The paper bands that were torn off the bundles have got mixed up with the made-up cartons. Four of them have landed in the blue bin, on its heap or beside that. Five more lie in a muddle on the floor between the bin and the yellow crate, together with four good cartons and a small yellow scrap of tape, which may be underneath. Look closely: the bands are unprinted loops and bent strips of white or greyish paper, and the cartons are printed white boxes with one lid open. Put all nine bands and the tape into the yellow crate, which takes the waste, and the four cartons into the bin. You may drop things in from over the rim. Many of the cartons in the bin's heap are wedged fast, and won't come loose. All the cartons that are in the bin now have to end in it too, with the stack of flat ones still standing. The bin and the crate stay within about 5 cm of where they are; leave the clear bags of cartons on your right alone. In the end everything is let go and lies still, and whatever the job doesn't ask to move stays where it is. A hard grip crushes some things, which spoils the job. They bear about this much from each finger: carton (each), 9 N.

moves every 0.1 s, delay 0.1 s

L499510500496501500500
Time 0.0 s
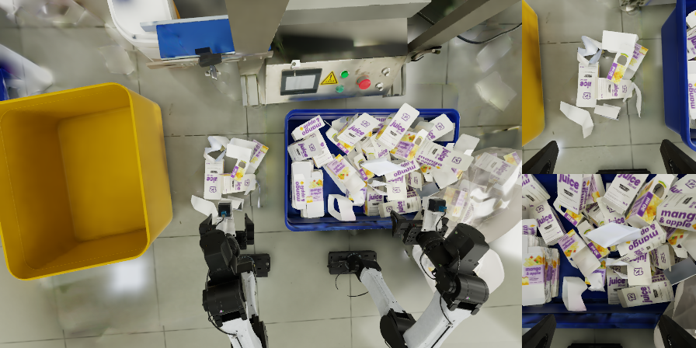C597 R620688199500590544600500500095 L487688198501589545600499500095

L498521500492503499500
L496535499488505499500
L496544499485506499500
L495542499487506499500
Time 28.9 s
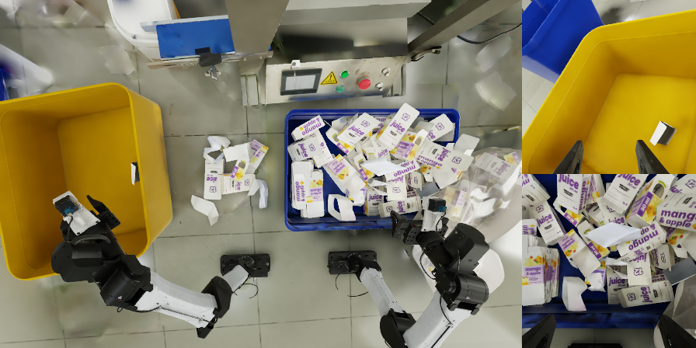C597 R620688199500590544600500500095 L398667212437557552577541549050

L554507495488509495500
L557508494487510495500
L542509493489507496500
L541515492487507495500
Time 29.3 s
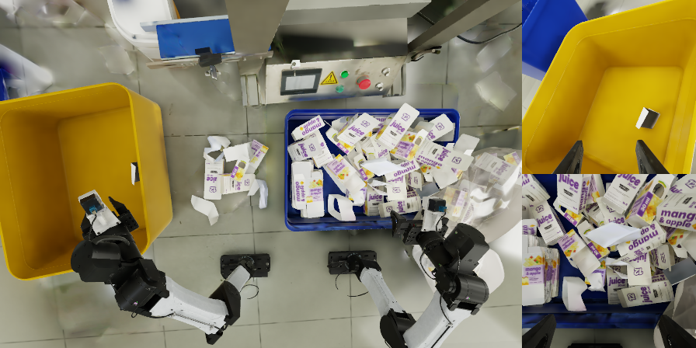C597 R620688199500590544600500500095 L413666211443563553582542539050

L542518492486507494500
L550519493484508493500
L543515492487507495500
L543513489487507495495
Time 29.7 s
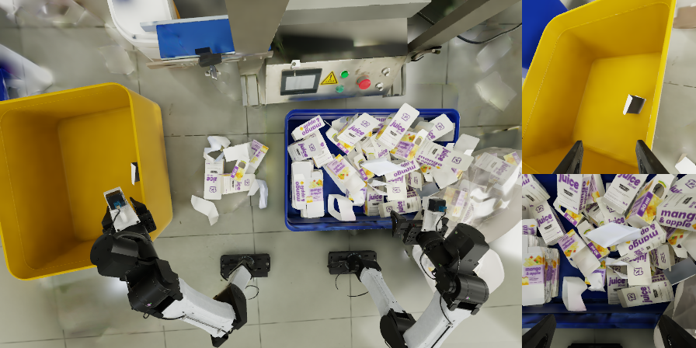C597 R620688199500590544600500500095 L425669212449570550586542529050

L544513487486507495495
L549515487485507495500
L542514490487507495500
L540517488487507495500
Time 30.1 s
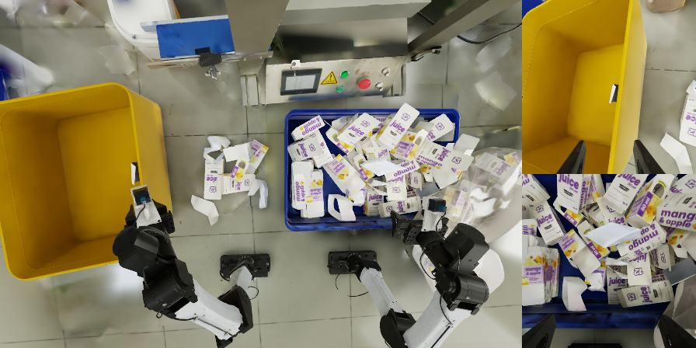C597 R620688199500590544600500500095 L438671211455577546589542518045

L540522486485507494500
L545527486483508493500
L536521489486507494500
L530528488485507494500
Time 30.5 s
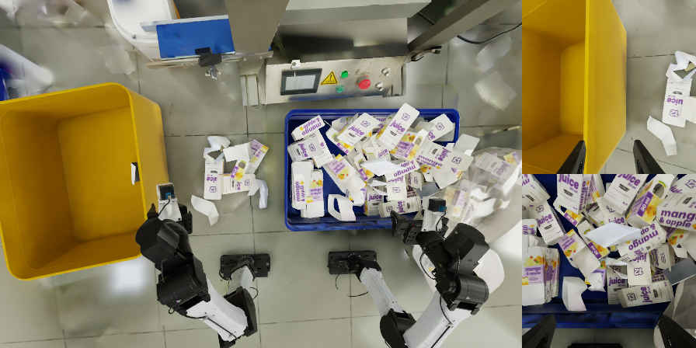C597 R620688199500590544600500500095 L449676210462583540592539505045

L527535487483507493500
L525537487483508493500
L521540490482510493494
L514543491481511493494
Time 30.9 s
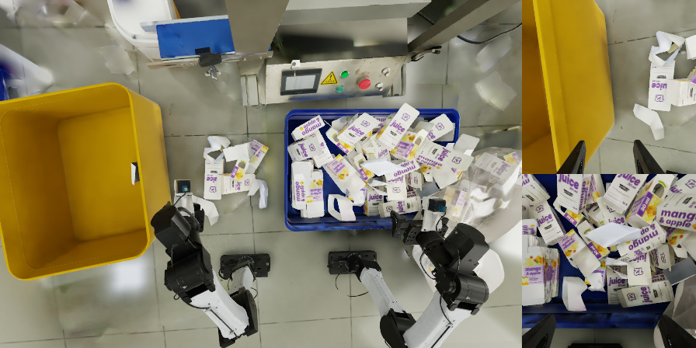C597 R620688199500590544600500500095 L454685208469590531594534496042

L511540492482510493500
L506545494481510492500
L501550496480511491500
L499555495480511490500
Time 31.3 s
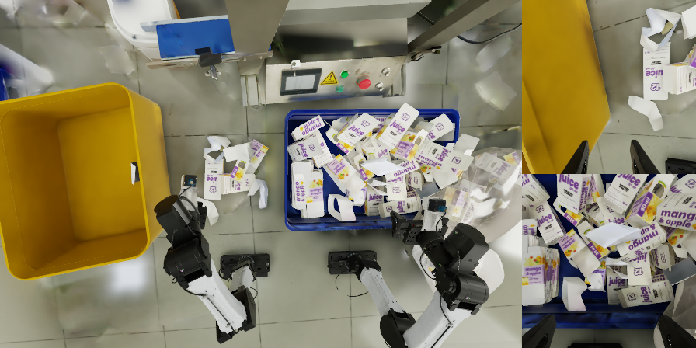C597 R620688199500590544600500500095 L454695208474594520594530484040

L498556495480511490500
L497554494481510490500
L498552495482510490500
L500540494486508491500
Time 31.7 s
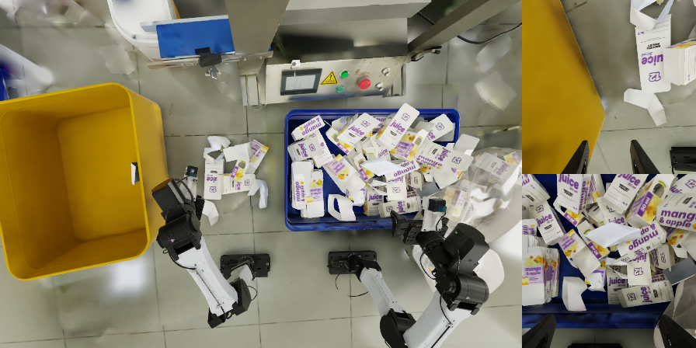C597 R620688199500590544600500500095 L452710208481598505594520473040

L502537492486508491500
L504533490487508491500
L505534489486508491500
L506533488486507490500
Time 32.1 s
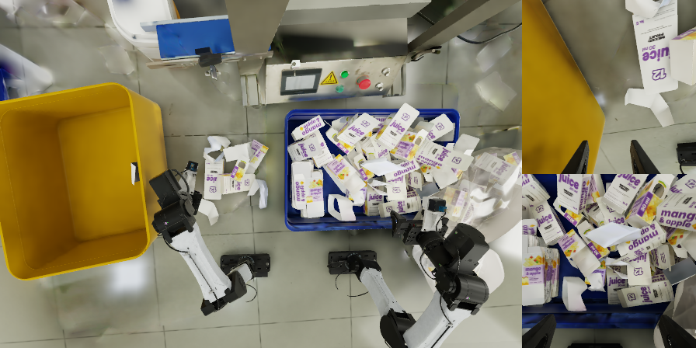C597 R620688199500590544600500500095 L450718208485599498593514467040

L506529488487506491500
L507525487488506492500
L508521487489505492500
L508520486488505492500
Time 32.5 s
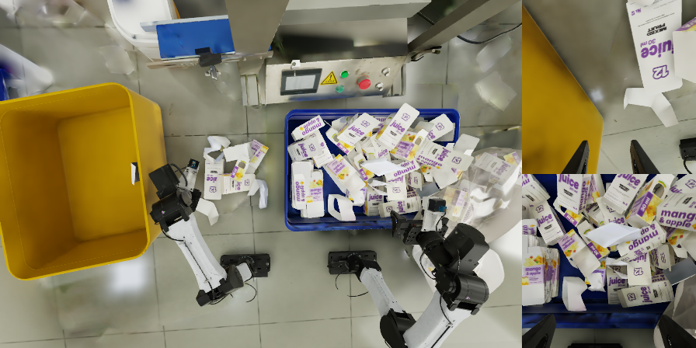C597 R620688199500590544600500500095 L449723208488599492592509463040

L508520486488504492500
L508520485488504492500
L509517484488504492500
L509513484490504493500
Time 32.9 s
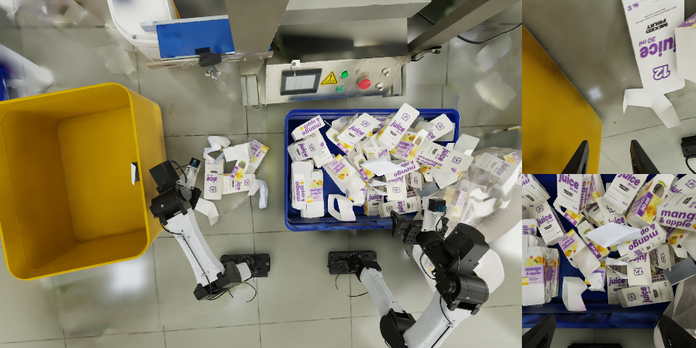C597 R620688199500590544600500500095 L449727208490599489592505460040

L509510484490503494500
L509508484491503494500
L509508484491502494500
L510508484491502494500
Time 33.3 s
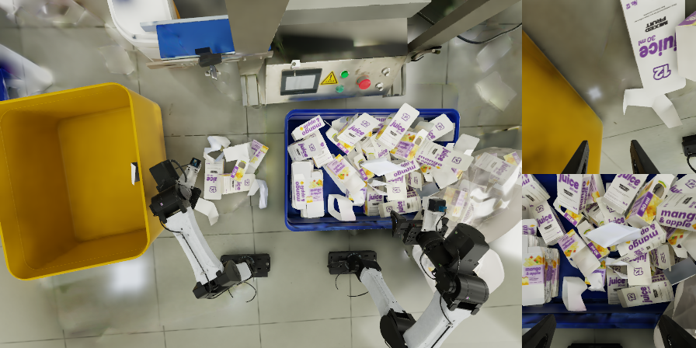C597 R620688199500590544600500500095 L449728208490599488591504459040

L510508484491502494500
L509508486492502495500
L507507489494501496500
L504504493496501497500
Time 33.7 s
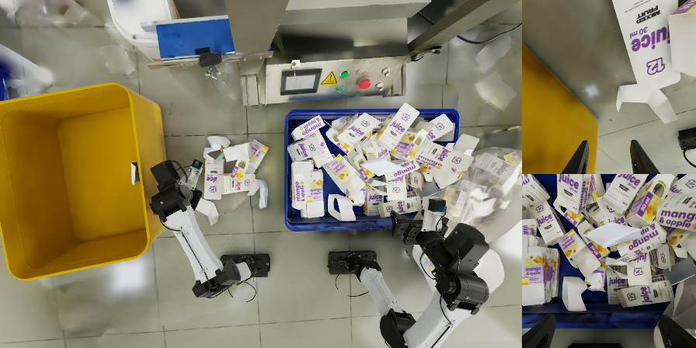C597 R620688199500590544600500500095 L451729205493598482591498458040

L502501497
hold
hold
hold
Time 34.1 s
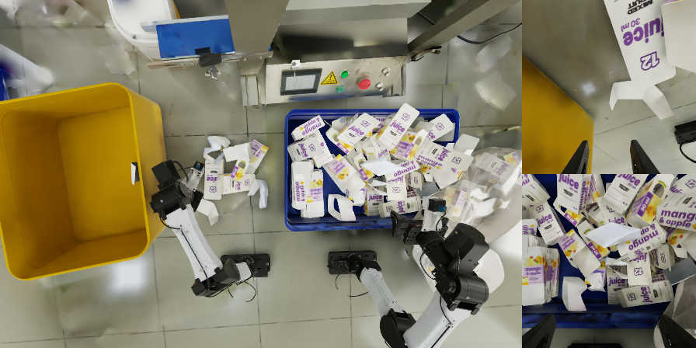C597 R620688199500590544600500500095 L451730204495598479590496457040

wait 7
L499510499498499498500
L498520496494499496500
L498530493492499495500
L499535491492500494500
L501533490495500496500
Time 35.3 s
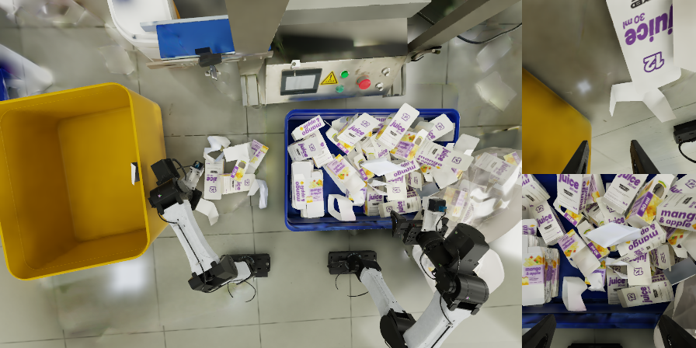C597 R620688199500590544600500500095 L451737202499596473591489459040

L500531492
L500530494
L499529496
L499522499
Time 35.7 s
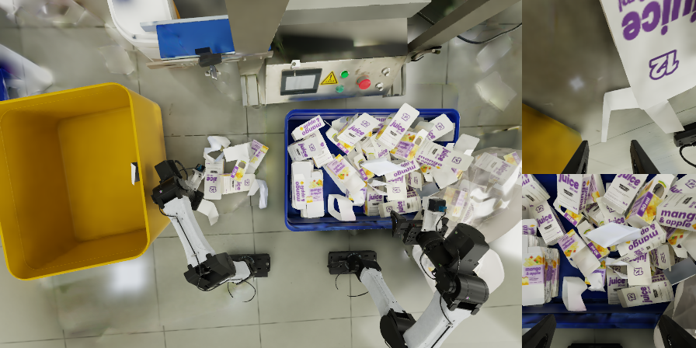C597 R620688199500590544600500500095 L452747198502595468590484460040

L498515501503501502500
L498508503503501502500
L498504502
L499502500502501501487
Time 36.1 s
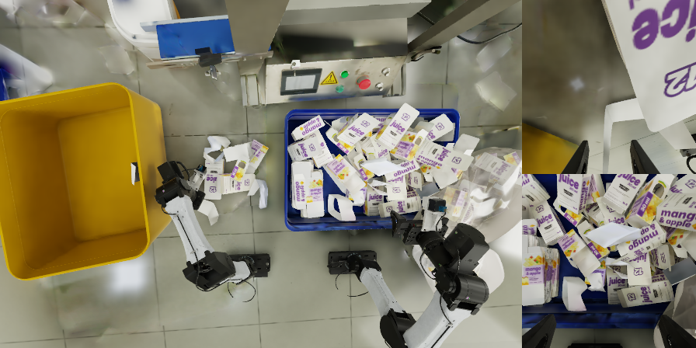C597 R620688199500590544600500500095 L451751198502595470590486460040

L500501499501501501487
L500501498501500500484
L500500499501500501490
L500500499501500501487
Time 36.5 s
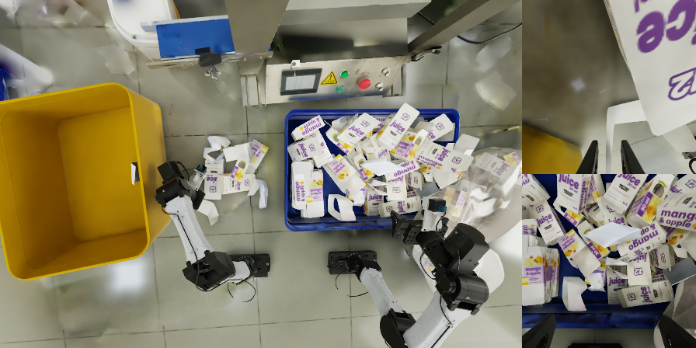C597 R620688199500590544600500500095 L451752198501595470590486459018

L501499499500500501492
L500497500501500501492
L500497501
L500497501
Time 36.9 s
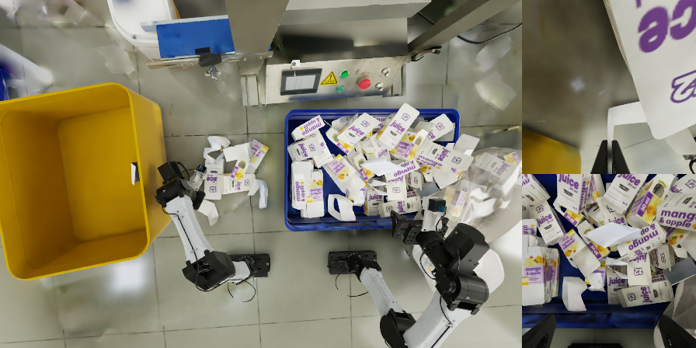C597 R620688199500590544600500500095 L451752197502595470590486459003

L500497501
L502484499
L504471497
L507456495501500501496
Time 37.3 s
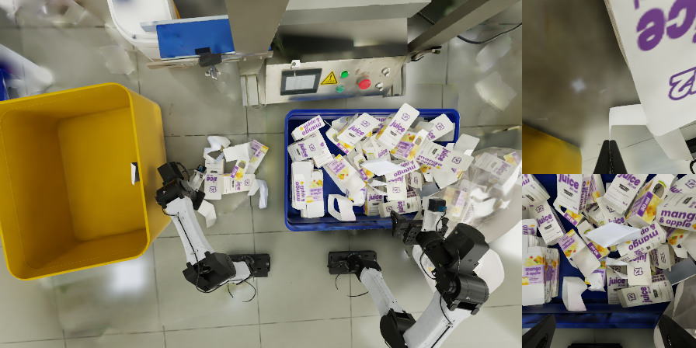C597 R620688199500590544600500500095 L451750197501596471590487459002

L508446494
L511442494505498502500
L514443494508495503500
L518444495513492503500
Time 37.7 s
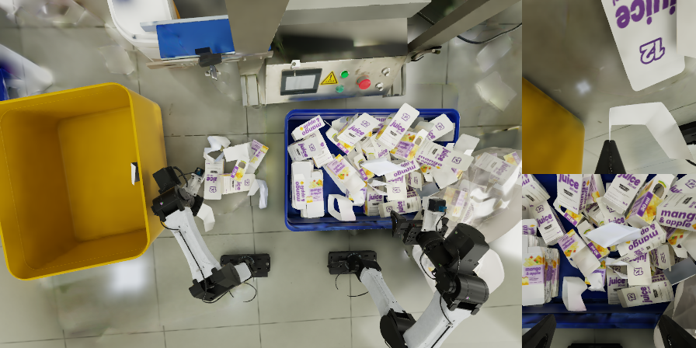C597 R620688199500590544600500500095 L452733197497598478591494459001

L519444499517490504500
L519444502520488504500
L518444504521487504500
L517445506522487504500
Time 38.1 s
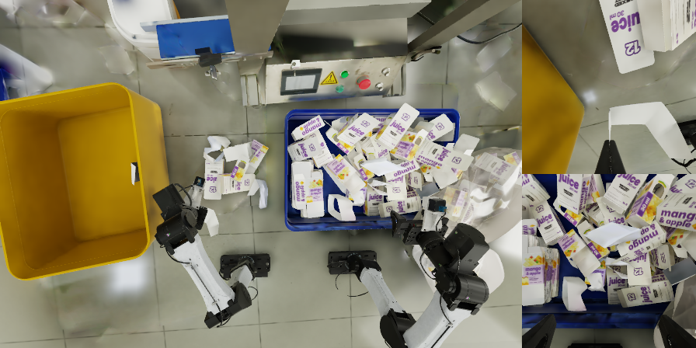C597 R620688199500590544600500500095 L457715195492600498595507468001

L517446507522487504500
L515454507519488503500
L512460508517489503500
L507476508511492501500
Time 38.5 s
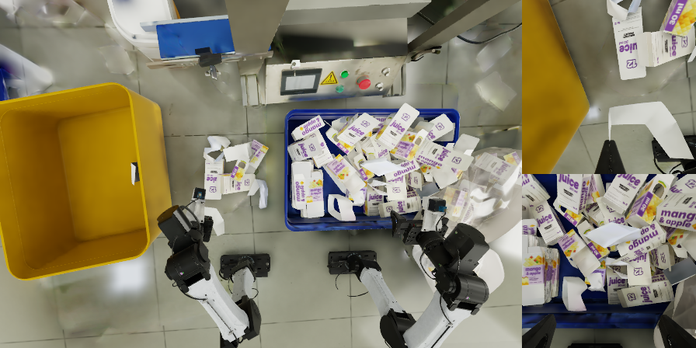C597 R620688199500590544600500500095 L461699195485597518597518481001

L503488508506495500500
L501496508503497499500
L500497508503498499500
L500497508
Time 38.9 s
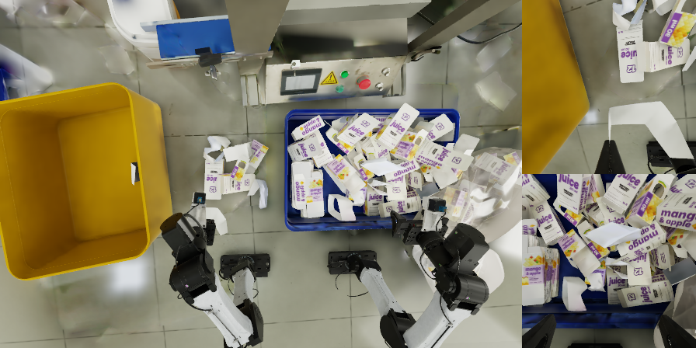C597 R620688199500590544600500500095 L462696195485597520597519485001

L500497508
L499498508
L499499507
L498501505
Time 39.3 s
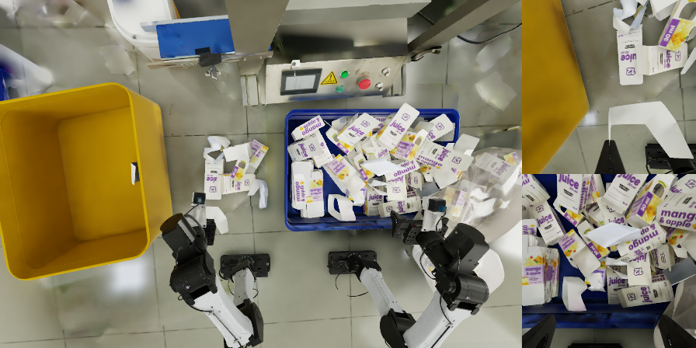C597 R620688199500590544600500500095 L463695196485596522597518487001

L498502504
L498501503
L499501502
hold
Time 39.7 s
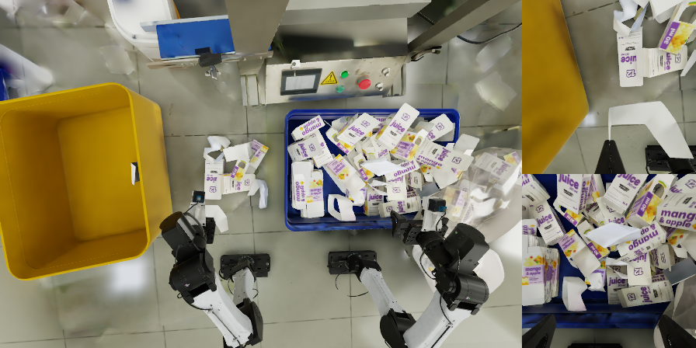C597 R620688199500590544600500500095 L462696197485596522597518487001

hold
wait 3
L500491499503498501500
L500481500506495502500
L499465500512491503500
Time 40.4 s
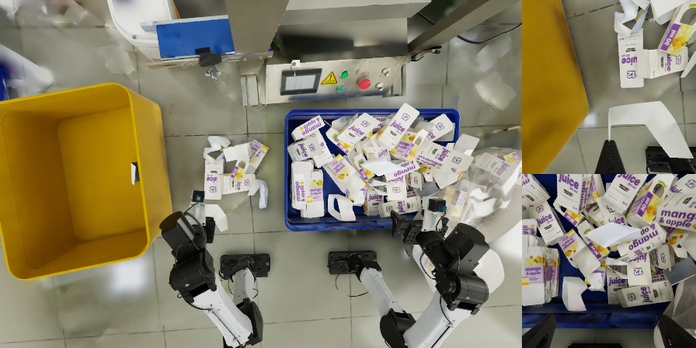C597 R620688199500590544600500500095 L462695197484596524597519488001

L500453499517488504500
L498448496519485504500
L497447494520483503500
L491449494520482502500
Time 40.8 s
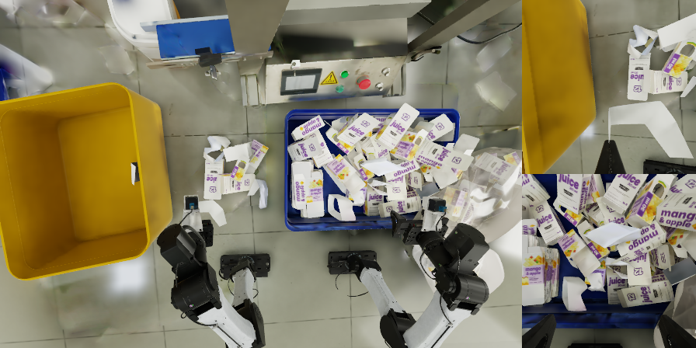C597 R620688199500590544600500500095 L461680200476589540597524504001

L486454494519481501500
L475461495517479500500
L467466498516478498500
L459478502514479497500
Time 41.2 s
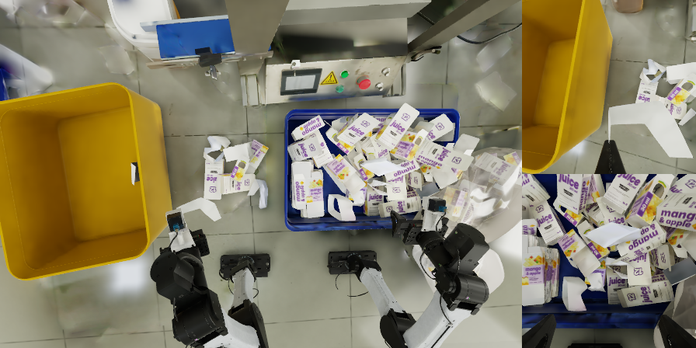C597 R620688199500590544600500500095 L455664199465578552593523528001

L456488504513480497500
L463494504510484497500
L461494506512486499500
L457494508513487500500
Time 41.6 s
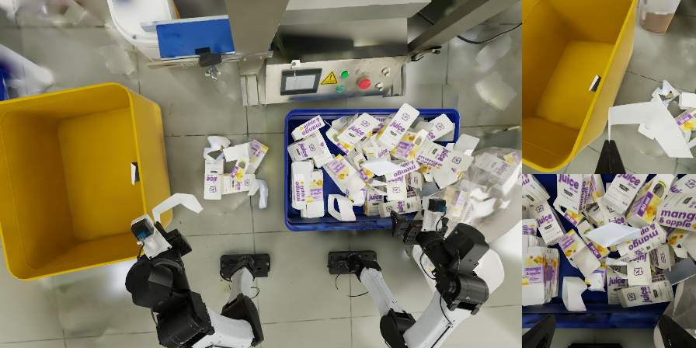C597 R620688199500590544600500500095 L443663200460575552587515546001

L451496508513486501500
L449500510513486501500
L448504511512487501500
L447504511512487501500
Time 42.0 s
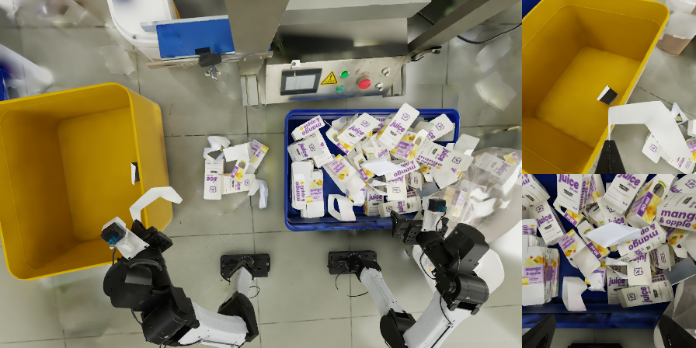C597 R620688199500590544600500500095 L430664202453570553580508560001

L459499508510490502500
L459499508511489502500
L458499507511489502500
L450501507512487502500
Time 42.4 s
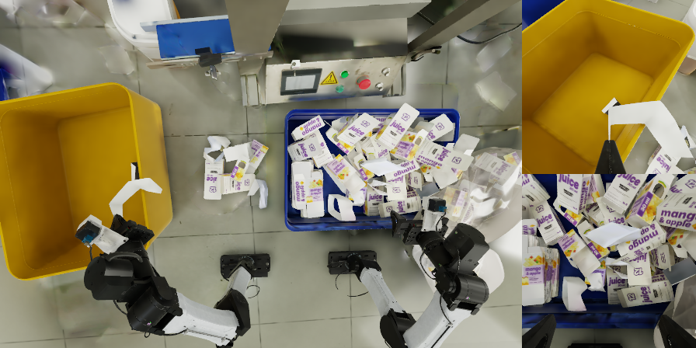C597 R620688199500590544600500500095 L418665204447566554573502568001

L459502505509489501500
L459502505510489502500
L461497504510489502500
L459495503510488503500
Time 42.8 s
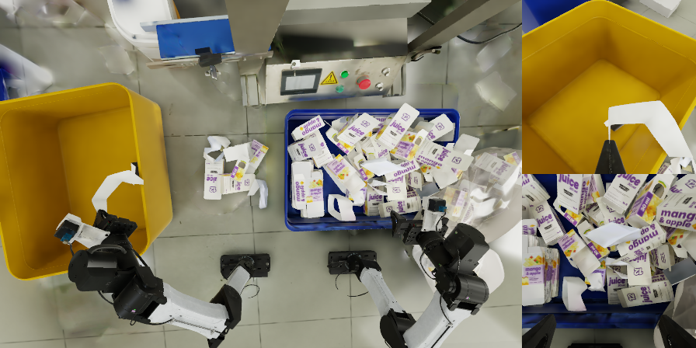C597 R620688199500590544600500500095 L407668207443562553565495576001

L460497502509489503500
L469496501507491503500
L474492498506492504500
L477489497506493505500
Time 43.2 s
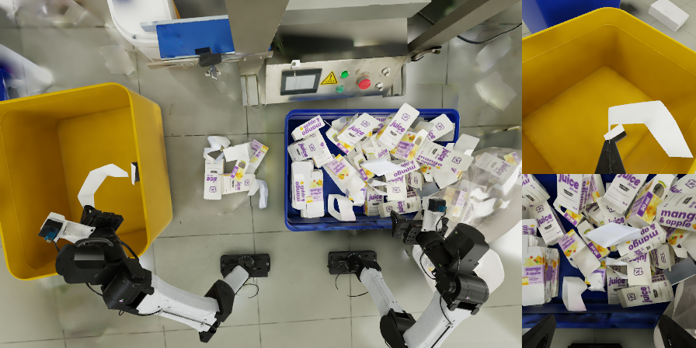C597 R620688199500590544600500500095 L399671209441561553560489580001

L477489497505493505500
L478492496504493504500
L479493497504493504500
L480495496503493504500
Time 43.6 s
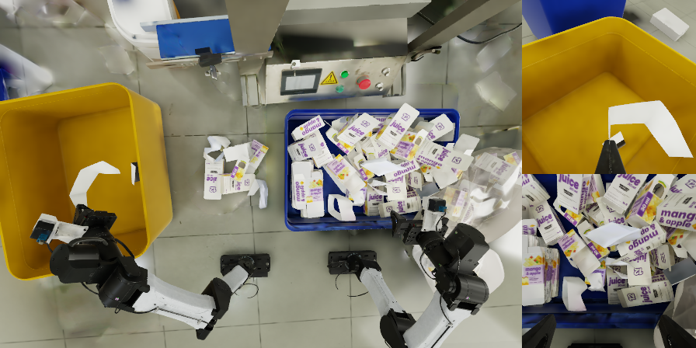C597 R620688199500590544600500500095 L396670210438559553557487581001

L480494495503494504500
L480494495503494504500
L483493494502495504540
L487493494502496504540
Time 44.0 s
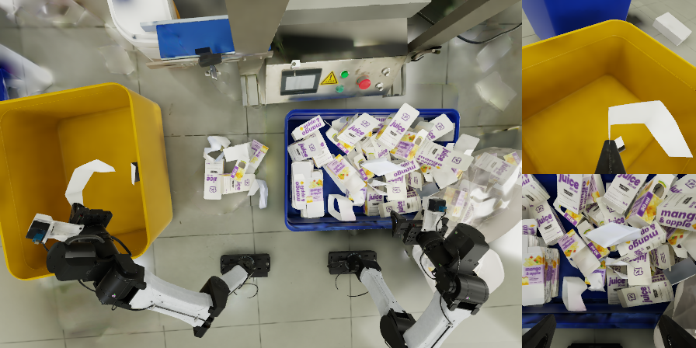C597 R620688199500590544600500500095 L393671210437558552555485582015

L489492494501496504540
L489492494501496504526
L490493494501496504518
L491494495501497503505
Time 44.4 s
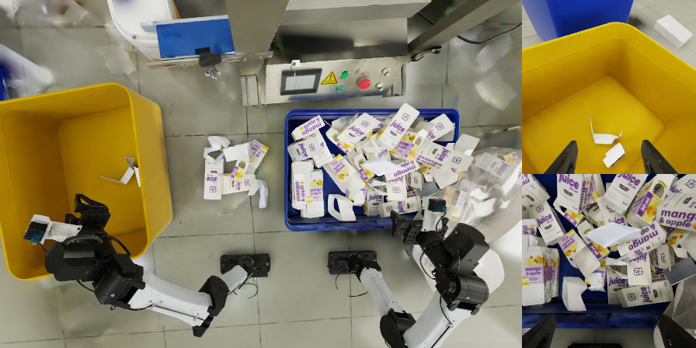C597 R620688199500590544600500500095 L392670210435556552553485583065

L494497497
L497499499
hold
hold
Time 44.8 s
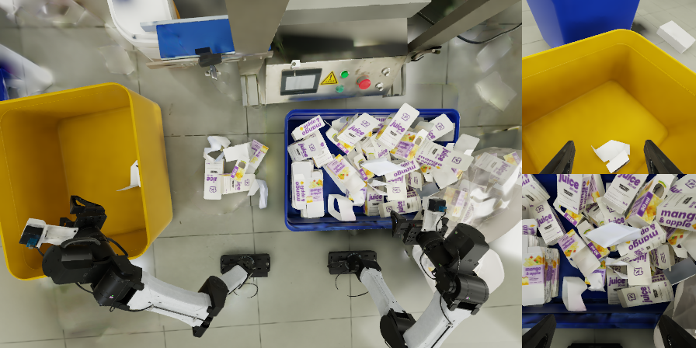C597 R620688199500590544600500500095 L390669209433555551552486584065

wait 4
L513502505500498498500
L525504509501497495500
L538506513501495492500
L549504514502495490500
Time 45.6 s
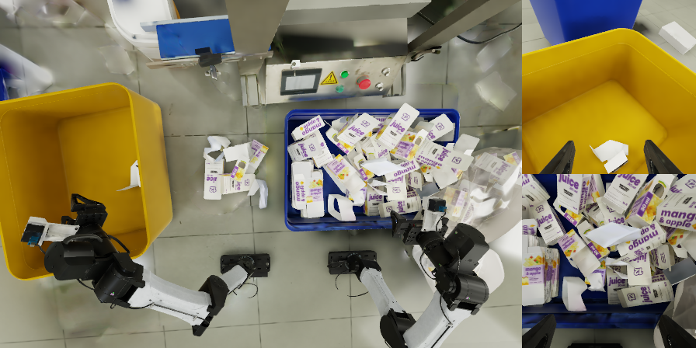C597 R620688199500590544600500500095 L393671212434557549549484585065

L553499509502493490500
L553498503503491490500
L552501501502490489500
L552505501502490488500
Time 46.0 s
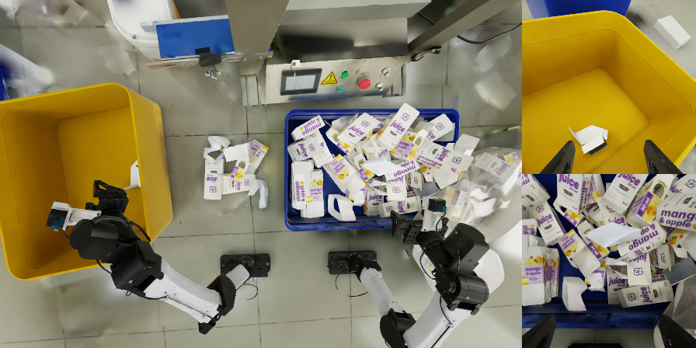C597 R620688199500590544600500500095 L408671219437561548544476587065

L538506496500492490500
L537505495501492490500
L540503496501492489500
L547502499502492489500
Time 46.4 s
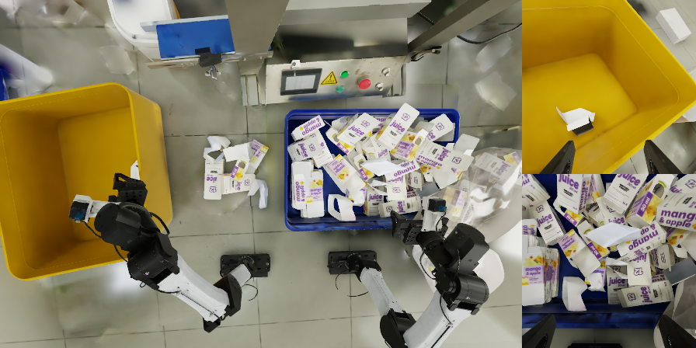C597 R620688199500590544600500500095 L419674222440566545535471589065

L540498498502495492500
L539501498502494491500
L540501496502493490500
L545501498502492489500
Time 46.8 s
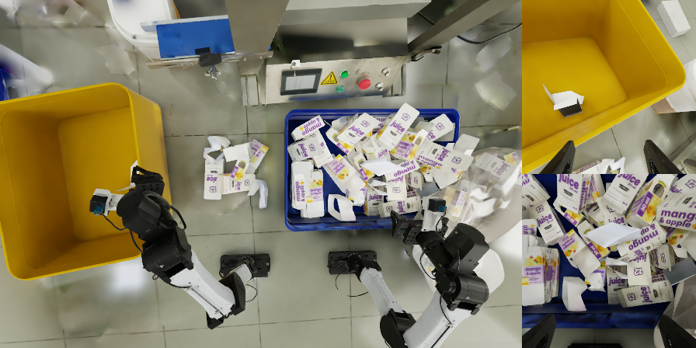C597 R620688199500590544600500500095 L430675226445570545529465589065

L538500497501495491500
L536506497500494490500
L535514498499494488500
L541518502499493486500
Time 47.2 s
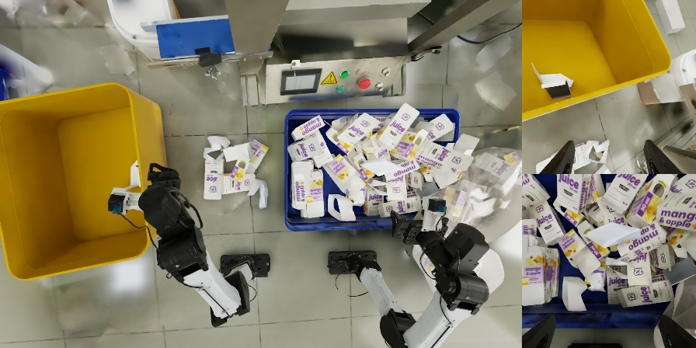C597 R620688199500590544600500500095 L442673228449572547522458588065

L534516501498495489500
L533519501498495487500
L533523500497494485500
L538525502497494483500
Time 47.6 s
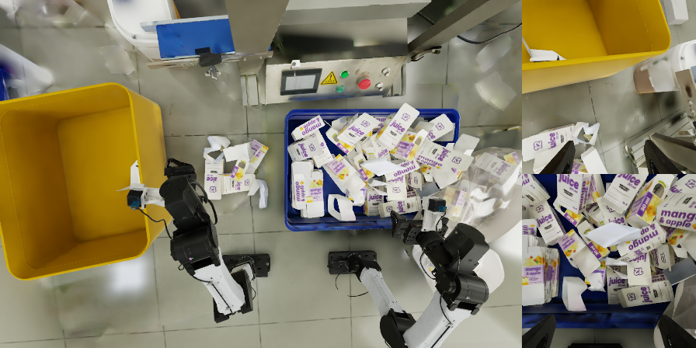C597 R620688199500590544600500500095 L452677231455576547514454588065

L543531505496496480500
L544535504495496478500
L536532501494495480500
L535537499492495480500
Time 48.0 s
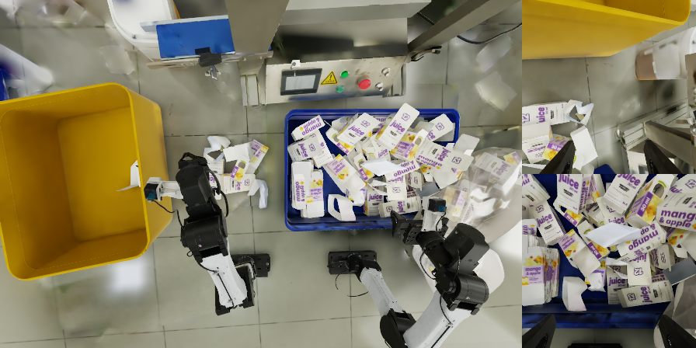C597 R620688199500590544600500500095 L463683235467583546503452588065

L535542499490496480500
L533541497490497482500
L532545496487496481500
L532548497486496481500
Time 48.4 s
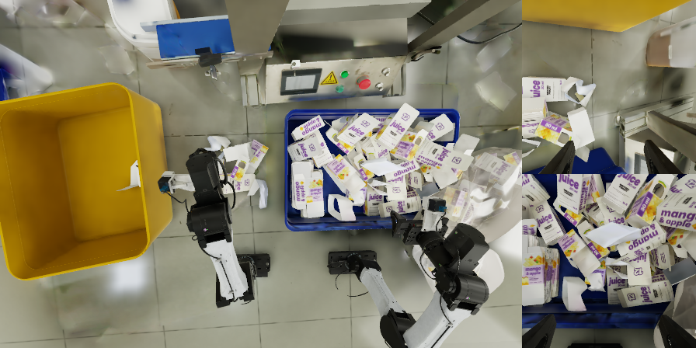C597 R620688199500590544600500500095 L471692237479589541492457590065

L531548497486496482500
L529546494485497483500
L524540492486497484500
L520534491487497486500
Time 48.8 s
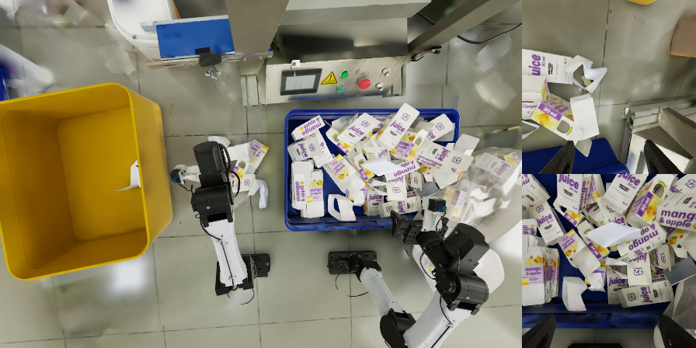C597 R620688199500590544600500500095 L477704240490594533482466592065

L518530488488497488500
L516525487489498489500
L514523485489498490500
L512522486489498491500
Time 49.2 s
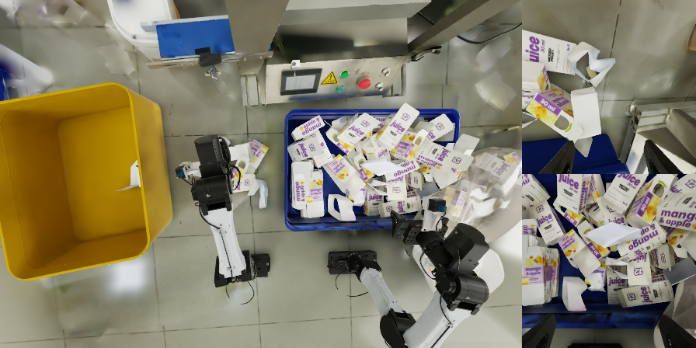C597 R620688199500590544600500500095 L480709241498596529477471593065

L511522486489499492500
L511522486488499492500
L510522485488499492500
L509520484489499493500
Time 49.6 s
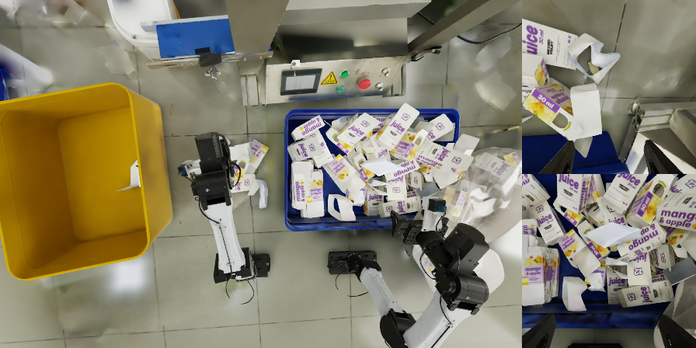C597 R620688199500590544600500500095 L482713242502597526475476594065

L508514484490499494500
L507510483491499495500
L506509483492499496500
L505509483492500496500
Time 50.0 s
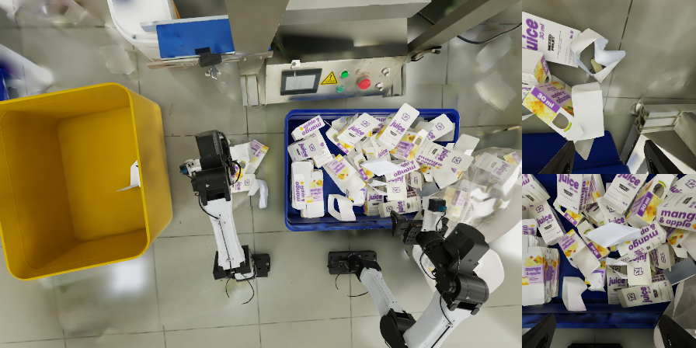C597 R620688199500590544600500500095 L482714242503597525474477594065

L505509483491500497500
L505508483492500497500
L504508484492500497500
L503507488494500498500
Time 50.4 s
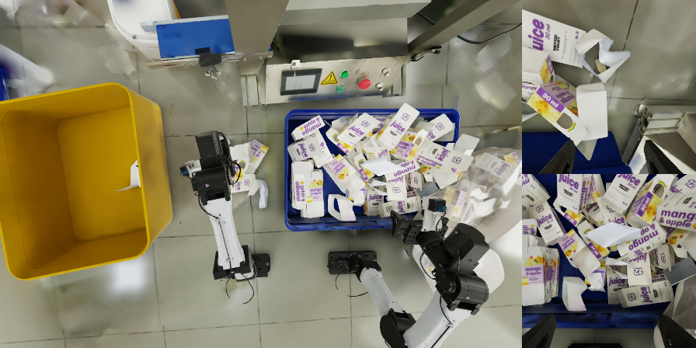C597 R620688199500590544600500500095 L483716239505598520473482595065

L502502492497500499500
L501501496
L501499499
L500496500
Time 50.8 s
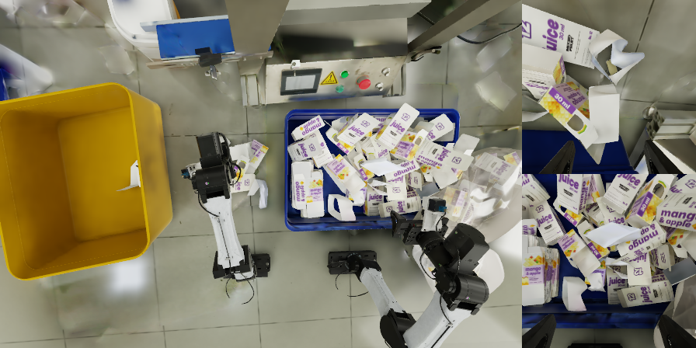C597 R620688199500590544600500500095 L483718237506598516473486595065

L500496501
L500496501
L500496501
L500496501
L500496501
L500496501
L500496501
L501508502498501500500
L502520502494502499500
L502531503492503499500
L503541504491504498500
L503546504491503499500
L503546504493503499500
